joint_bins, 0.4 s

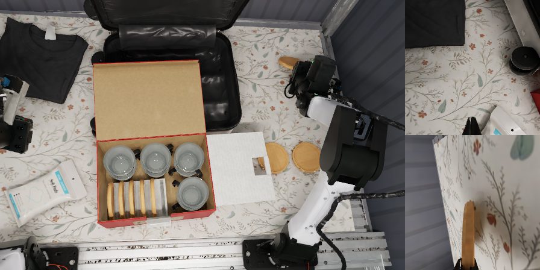R joints -13 123 69 20 -2 87, 544 -425 52, 82 -15 -56, -55 9 -83, 7. L joints 7 66 56 -48 12 19, 292 306 182, 54 -15 -83, -26 -97 1, 0. Camera 1 7 886, 35 -13 -93, -4 -99 12

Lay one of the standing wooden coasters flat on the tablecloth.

128 141 133 137 128 127 0 128 128 128 128 128 128 0
